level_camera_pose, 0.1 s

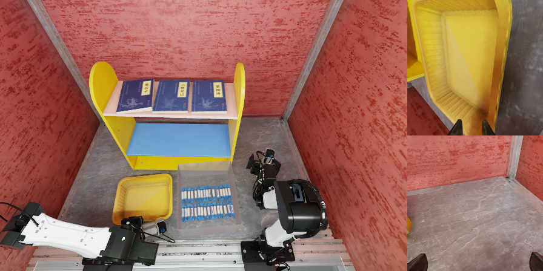R 275 772 494, 20 23 95, 98 5 -21, 93. L -253 778 214, -7 73 68, 11 68 -72, 18. Camera 887, -1 77 63, 100 1 0
R569693373520523595598505479093 L437695303493573568511568428018

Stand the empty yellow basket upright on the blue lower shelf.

R569693373520523595598505478093 L437697304491572569508570429042
